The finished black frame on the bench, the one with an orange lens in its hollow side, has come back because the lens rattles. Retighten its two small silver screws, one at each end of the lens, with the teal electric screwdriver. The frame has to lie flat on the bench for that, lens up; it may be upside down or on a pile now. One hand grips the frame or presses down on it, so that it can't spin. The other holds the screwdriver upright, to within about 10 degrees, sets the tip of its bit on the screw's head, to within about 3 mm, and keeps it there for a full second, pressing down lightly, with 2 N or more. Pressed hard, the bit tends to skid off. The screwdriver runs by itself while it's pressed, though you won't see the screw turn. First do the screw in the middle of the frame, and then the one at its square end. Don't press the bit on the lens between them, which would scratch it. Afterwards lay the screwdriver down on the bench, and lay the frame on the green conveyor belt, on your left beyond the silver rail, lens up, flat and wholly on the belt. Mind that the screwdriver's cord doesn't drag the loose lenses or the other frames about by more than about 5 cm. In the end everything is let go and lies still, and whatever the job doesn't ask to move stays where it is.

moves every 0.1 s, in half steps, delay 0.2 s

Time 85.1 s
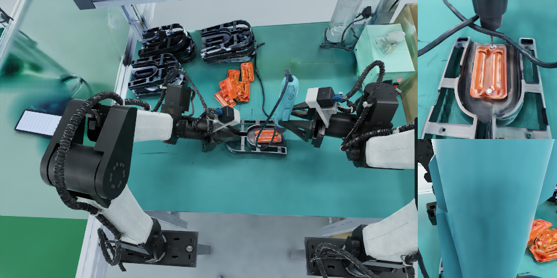C566 R517646320405509531531502595032 L493669319587549503503501400018

R504522502490508498490 L496506494
R504522502490508498490 L496506494
R504522502490508498490 L496506494
R504522502491508496490 L496506494
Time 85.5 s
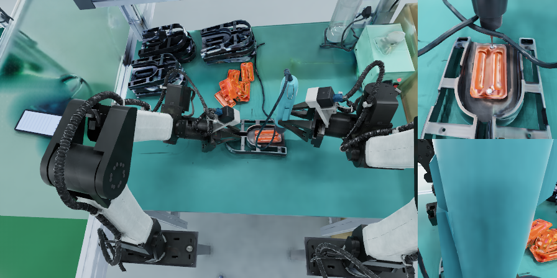C566 R517646320405509531531502595031 L493669319587549503503501400018

R504522502491508496490 L498506495
R504522502491508496490 L496506494
R504522502491508496490 L496506494
R504522502491508496490 L498506495
R503506497499504497490 L496506494
R503492493510502498490 L496506494
R503486493512500497490 L496506494
R503480495514498498490 L496506494
R503470495514498498490 L496506494
R503458495514500498490 L496506494
R511432496510502498490 L496506494
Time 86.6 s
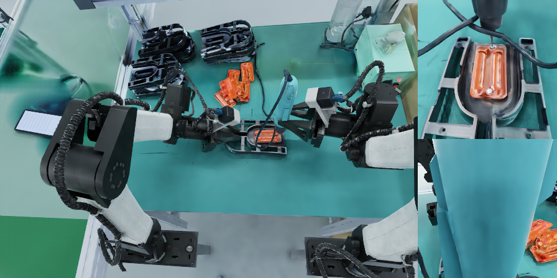C566 R517646320405509531531502595031 L493669319587549503503501400018

R518408495509500500490 L498506495
R543400502513504500490 L496506494
R567406513513510500490 L496506494
R575426510511510501490 L496506494
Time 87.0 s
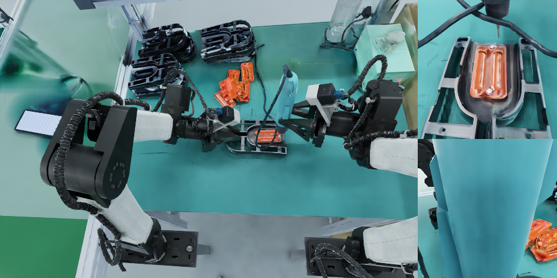C566 R517641320406512533533504594031 L493669319587549503503501400018

R575444510510514502490 L496506494
R571450513513518501490 L496506494
R564450514517516501490 L498506495
R559452520513522501490 L498506495
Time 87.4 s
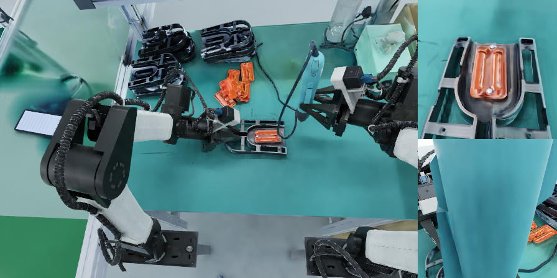C566 R530637325412515545546505589031 L493669319587549503503501400018

R557456524505530503490 L496506494
R546458515497530507490 L496494494
R535462501487528509490 L496482494
R520460485481520513490 L498464495
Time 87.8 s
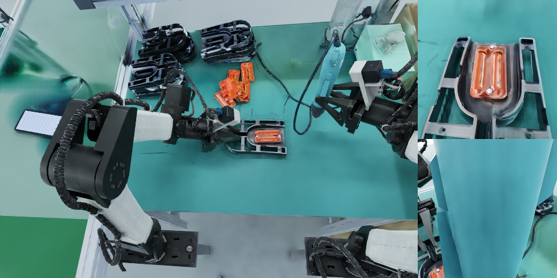C566 R539637328420517557559511580031 L493669319587549503503501400018

R511460476477516516490 L496448494
R506468472476512518490 L484422497499496502490
R504474473477510516490 L472400505505492498490
R502476472480510515490 L463380514511488494490
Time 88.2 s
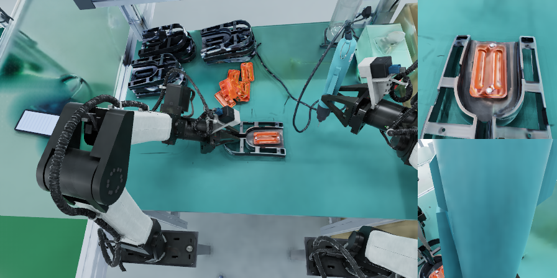C566 R542638327426523564568527569031 L492668317585552502505496400018

R501470478489506510490 L474386528519490487490
R501466478491506511490 L464386536527486484490
R501466478491506511490 L452390537530480483490
R503462479490508513490 L435384536533476482490
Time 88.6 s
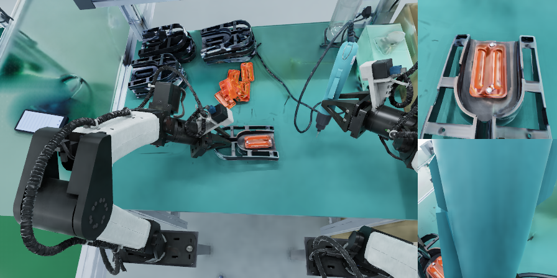C566 R542640324429530564570542558031 L486662313581558502512487402018

R502458486498506510490 L453398531533482482490
R502456486498506510490 L450414523532484484490
R502458486496506509490 L442422520531482486490
R503456484493508510490 L425420520533476486490
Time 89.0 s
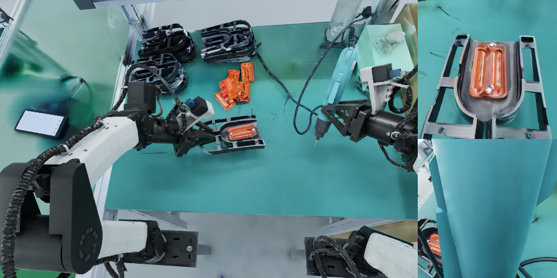C566 R542642321431536563570554547031 L475655315580559515526488404018

R502452490500506509490 L449418525539486487490
R503450493500506509490 L450420523540488490490
R503450493498508508490 L442422522540486490490
R504448491496508509490 L422418521541478492490
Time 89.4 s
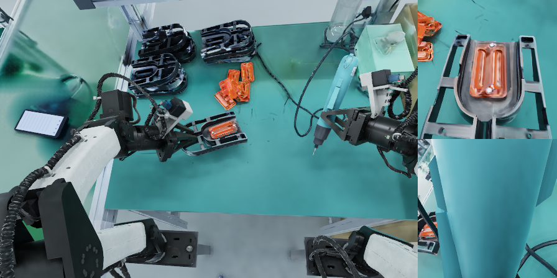C566 R542644318432541561570562535031 L464653314576559526541486410018

R505442498504506506490 L448420522543488493490
R504442500503506508490 L449420521543490493490
R504444500501508507490 L440420521545486494490
R503446497496510509490 L418416524544478496490
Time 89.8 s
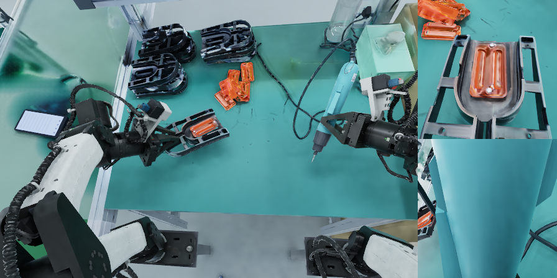C566 R542646315434547558569568523031 L453651313571560536554486417018

R504442502504508506490 L443414529547488498490
R504444502504508506490 L443412529548488500490
R504446500501510507490 L431408530551484504490
R503446499497512507490 L409408531549476507490
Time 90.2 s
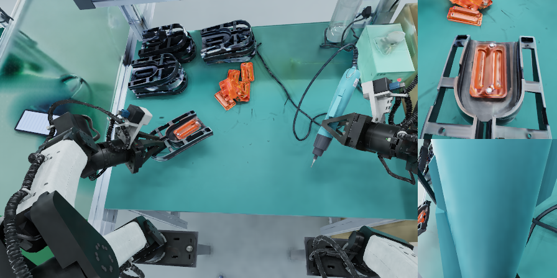C566 R542647313436553556568572510031 L443651310567560544565483426018

R502444505504508506490 L431410535551486508490
R500444504504510506490 L432414528550486512490
R497448501501510507490 L422420521548484511490
R496448498497512507490 L402424517547476513490
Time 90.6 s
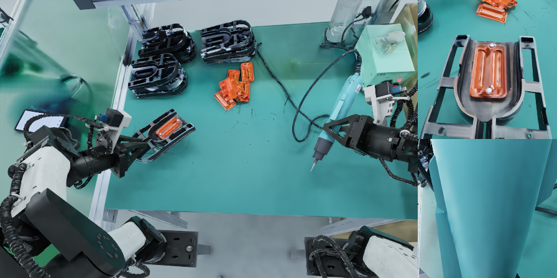C566 R543648310439558553567574496031 L433649309560560554574484435018

R498446504504508506490 L423424524546484515490
R500448504502510505490 L425432519543486516490
R498450504500510504490 L417438513541482517490
R497452501497512505490 L396440505541474517490
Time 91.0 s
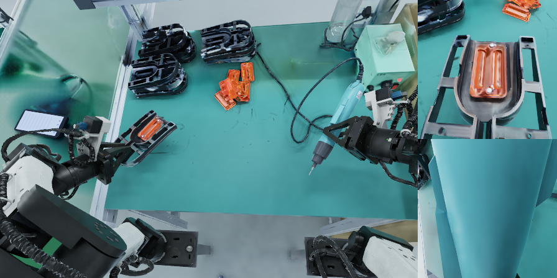C566 R542648308441563550565574483031 L423648307552559562582485445018

R497450505505510504490 L415440512542482519490
R498452504502512505490 L414442509540482523490
R499452502500514504490 L407444506539480525490
R499454502496516505490 L389448497537472524490
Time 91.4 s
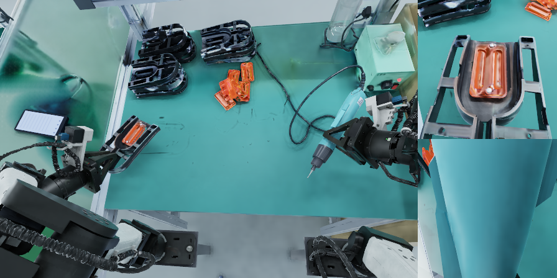C566 R542649305443568546563572471031 L414649303544558568589485457018

R499454506501512503490 L405444505537478526490
R500456504499512502490 L404446502536478527490
R499458502499514502490 L394446500534476531490
R500460500495518502490 L376450492533470533490
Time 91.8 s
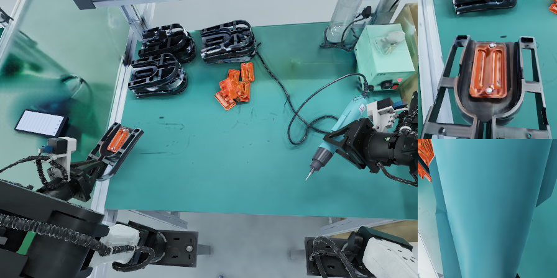C566 R542650303446573541561568458031 L404651298535558574594484469018

R498458504499514502490 L390448500532478535490
R500458504499516502490 L384450498531478538490
R500460504497518501490 L377450494529474538490
R500464500494520499490 L362454485528468539490
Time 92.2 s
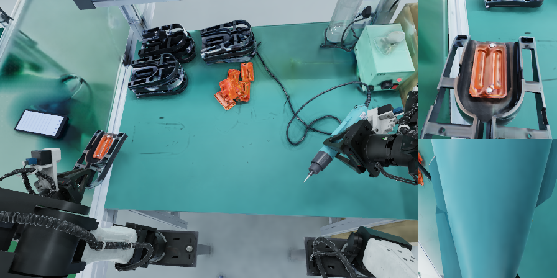C566 R542650300449578536558562447031 L396652294525558578597483482018

R498462504499516502490 L378450492528474539490
R501464503498518499490 L377452490526474538490
R502464501496518498490 L372456487525472538490
R501466498495520497490 L360462480525466538490
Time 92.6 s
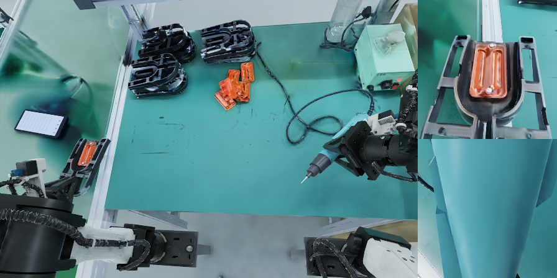C566 R542651298453583530554555436031 L385655290514558580599484494018

R501464503498518499490 L375456485524474539490
R503468499496520498490 L384470489523478541490
R502470496493522497490 L390486489521482540490
R501472494491524496490 L393498488521482540490
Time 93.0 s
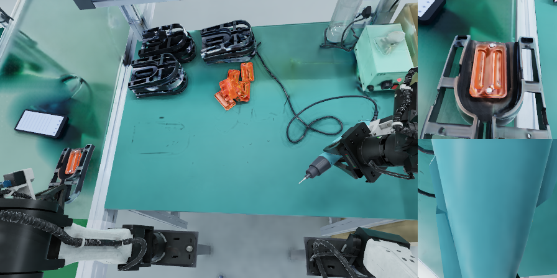C566 R542652296457587525551547428031 L376659286503559581598484508018

R502470501497520497490 L411484492521488540490
R504474495492524494490 L426464499519492540490
R504476491484530491490 L433444502518496541490
R504480482478534486490 L441442504520498538490
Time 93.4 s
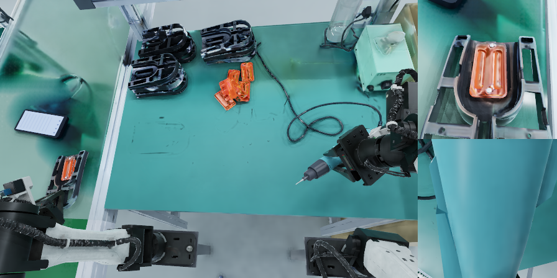C566 R542653293461590520546537419031 L369667284496559581598485516018

R504486478474540484490 L446442504518500537490
R507490475473540483490 L448442503519500535490
R509492476475540482490 L454444505520500533490
R511490481479536484490 L459448508517502530490
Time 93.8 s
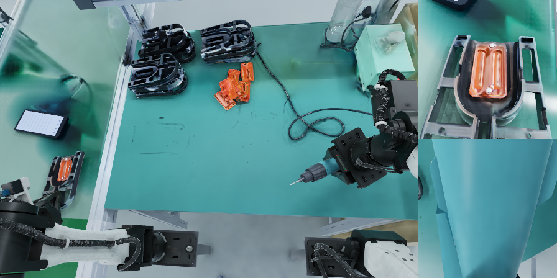C566 R541653289470595511539523411031 L367667284492558581598488517018

R512486488488528488490 L467452509514504526490
R511484490490526489490 L477462507511504520490
R510486487491524487490 L487476505506502511490
R508486484489524486490 L497490503502502505490
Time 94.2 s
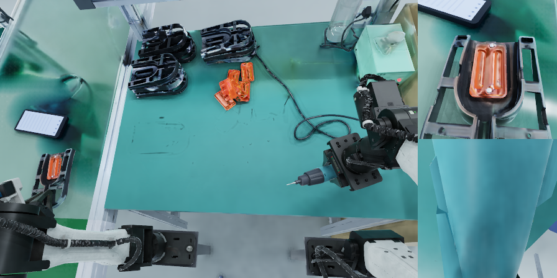C566 R541655286477597502528509404031 L363662284487552584598497518018

R508488482487524485490
R509486484491522487490
R511484490495516491490
R511480494500512496490
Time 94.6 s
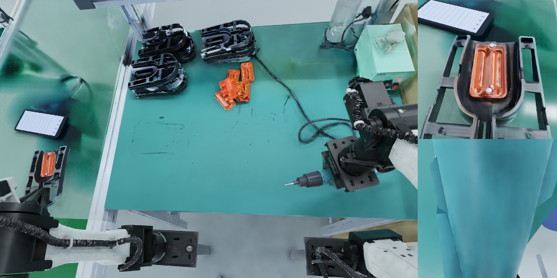C566 R541655284483598497522501402031 L361660285485549586599500517018

R509480495500510496490
R509480495502508496490
R509480495502508496490
R507484494501506498490
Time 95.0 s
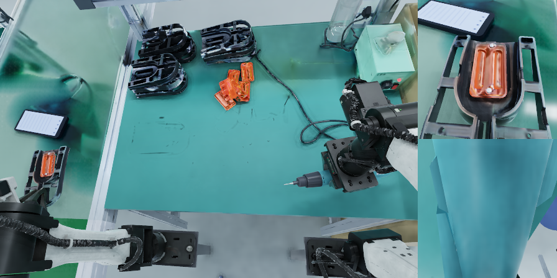C566 R541655284485599496519499402031 L361660285485549586599501517018

R507488494
R503492497
R503496499
hold
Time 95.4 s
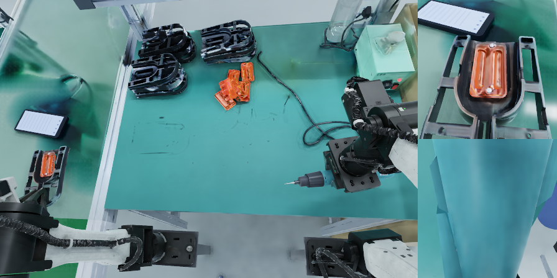C566 R541654283486599496517499401031 L361660285485549586599501517018

hold
hold
hold
hold
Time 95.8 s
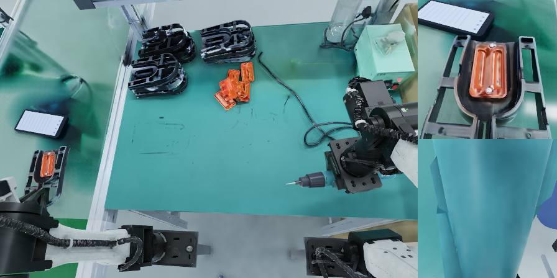C566 R542653283486599496516499401031 L361660285485549586599501517018

R499530502 L503522499
R499558502 L503540499
R499558502 L502542501
R499566502 L504550500
R499564511 L509554500
R498566508 L511552501
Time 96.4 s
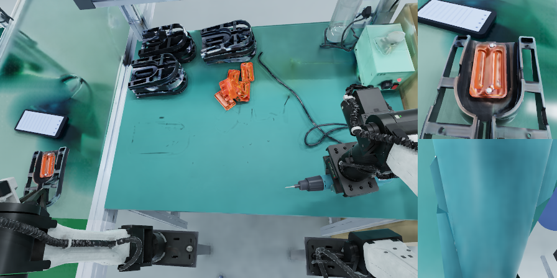C566 R542658282486599496516498401031 L360661284484550585599502517018

R499562506 L513552501
R498554508 L513550501
R498544508 L513546501
R498542504 L513544501
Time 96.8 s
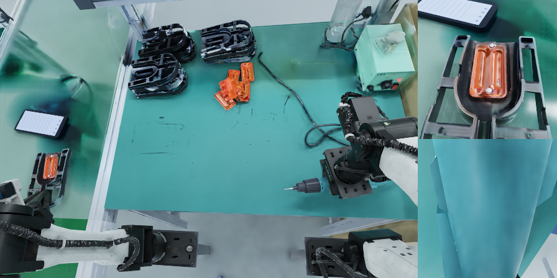C566 R542665283486599496516499401031 L360664284484550585599502517018

R499540502 L513542501
R499540497 L515542500501500494490
R500536496 L515540500501500494490
R500536496 L515536500501500494490
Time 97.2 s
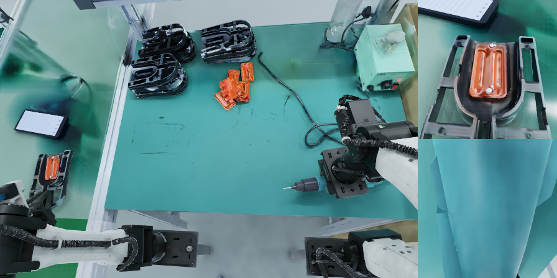C566 R542668284486599498516500401031 L360667284484550585599503517018

R500538496 L515532500501500494490
R501536494 L517532501502500492490
R501530494 L517532501502500492490
R498526495 L515526500501500494490
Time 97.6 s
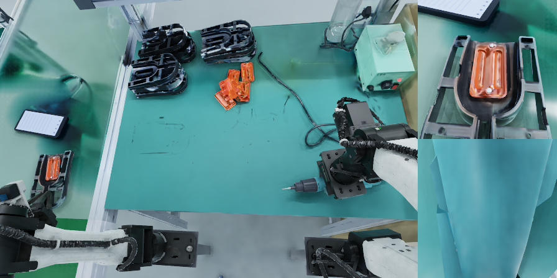C566 R542671284486599498516500401031 L360668284484550585599503517018

R499524493 L508512502
R500524491 L502504501
R500518491496498498531 L502504501500500500517
R500514491496498498531 L502504501500500500517
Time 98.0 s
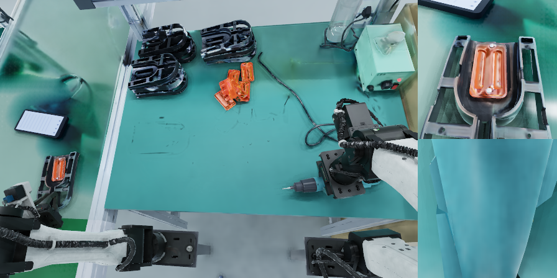C566 R542672284486599499515501401031 L362671284485550586599500517018

R499508493498500499527 L502504501500500500514
R499504497 L503506499
L501506498
L501506498
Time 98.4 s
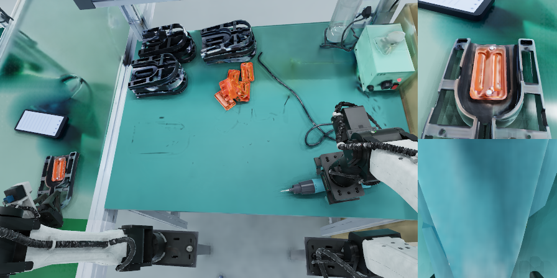C566 R542674283486599497515499401061 L362670285485549586599501517033

L503504499
L503504499
L501504498
L501504498
L501504498
L501504498
L501504498
L501504498
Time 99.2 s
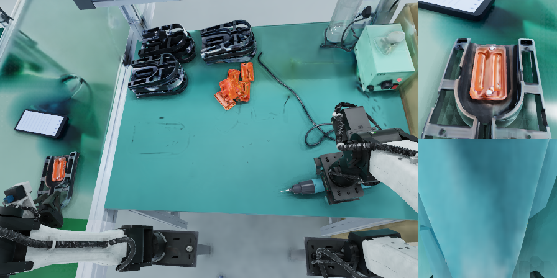C566 R542674283486599497515500401061 L362671285485549586599501517033

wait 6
R498482499 L501488498
R498468499 L500474496
R499438497 L502448486
R501414498 L505422476
R501390498 L506390463
R501382487491500500500 L501360459505500504500
